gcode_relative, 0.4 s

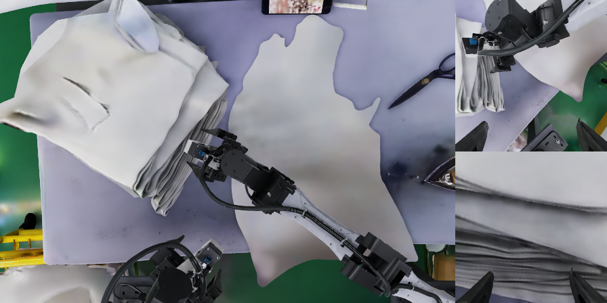R 376 246 34, 35 77 -53, 92 -40 2, 80. L 169 221 277, 39 -35 -85, -67 -74 0, 91. Camera 399 126 1219, -3 4 -100, 0 -100 -4

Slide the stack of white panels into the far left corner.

T1 G91 G1 X-0.5 Y0.9 Z-0.1 A0.0 B0.2 C0.0 S80.1
T2 G91 G1 X0.0 Y0.0 Z0.0 A0.0 B0.0 C0.0 S91.8
